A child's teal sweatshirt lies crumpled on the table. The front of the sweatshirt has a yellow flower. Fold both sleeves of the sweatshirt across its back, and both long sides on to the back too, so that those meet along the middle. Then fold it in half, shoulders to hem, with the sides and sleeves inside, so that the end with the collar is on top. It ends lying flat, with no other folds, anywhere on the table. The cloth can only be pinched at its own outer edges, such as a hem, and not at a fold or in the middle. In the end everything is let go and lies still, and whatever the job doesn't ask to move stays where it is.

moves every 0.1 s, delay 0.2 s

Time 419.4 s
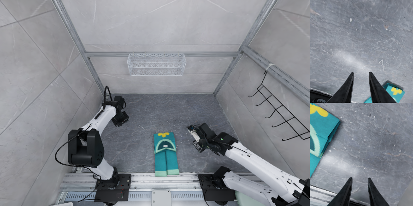C550 R573673313498594535585483550033 L447674345499599513578493562033

R525489530499518510500
R526488531500518510500
R528488532500518509500
R530488532501518508500
R532489533501517506500
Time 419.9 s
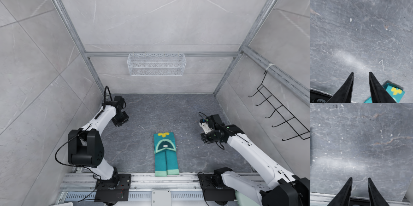C550 R588674319501597525598494521033 L447674345499599513578493562033

R523490527502512505500
R524490527502512504500
R525490526503512503500
R527490528503513502500
R520491523504509502500
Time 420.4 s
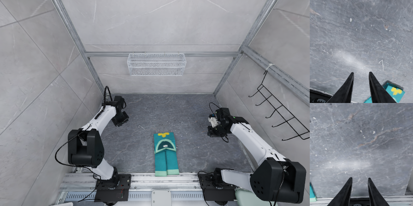C550 R600674326501598518600499498033 L447674345499599513578493562033

R516490521504507501500
R515490519504507501500
R516490520504508501500
R515492519504507501500
R513492517504506501500
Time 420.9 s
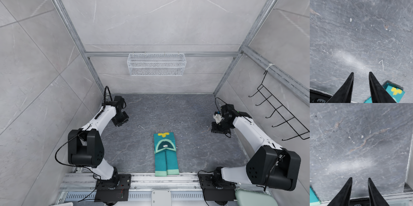C550 R608673331503599514599499485033 L447674345499599513578493562033

R512492516504505500500
R512491516504505500500
R512491516504505500500
R513492516504506500500
R510492514505504500500
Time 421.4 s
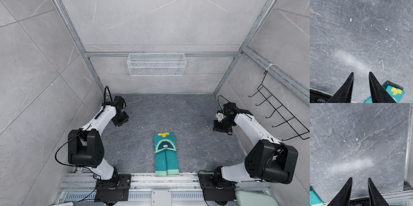C550 R611673333503599512598500480033 L447674345499599513578493562033

R507492513505503500500
R505492512505502500500
R505492512505502500500
R505492513506501500500
R505492513506501500500
